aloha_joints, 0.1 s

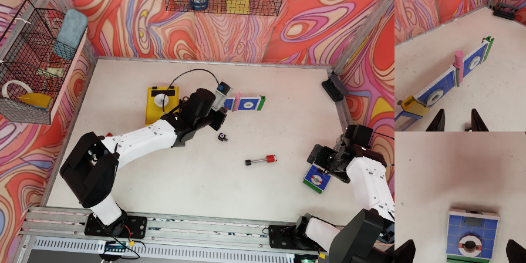R joints -21 69 42 -44 0 8, 234 -395 76, 30 -12 -94, -49 -87 -5, 91. L joints -43 98 67 1 -3 -1, 381 -32 175, 67 -55 -50, -63 -77 0, 29. Camera -87 24 853, 48 3 -88, 6 -100 0
[-0.742, 1.705, 1.170, 0.017, -0.050, -0.025, 0.31, -0.374, 1.204, 0.742, -0.773, -0.008, 0.144, 1.00]

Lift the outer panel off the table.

[-0.742, 1.705, 1.170, 0.017, -0.050, -0.025, 0.32, -0.380, 1.211, 0.747, -0.841, 0.043, 0.207, 1.00]
